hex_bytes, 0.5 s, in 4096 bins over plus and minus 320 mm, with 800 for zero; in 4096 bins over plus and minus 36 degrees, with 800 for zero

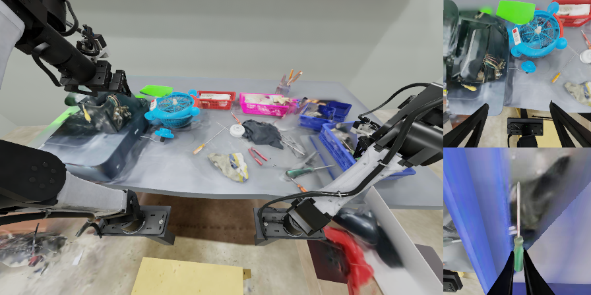R 570 468 354, -2 99 10, 100 1 6, 12. L -317 235 393, 0 88 48, 100 -1 0, 92. Camera 542, 2 77 63, 100 -2 0

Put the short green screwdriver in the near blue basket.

8017FF7FC7EF80A7F7ABF800800800800800800000
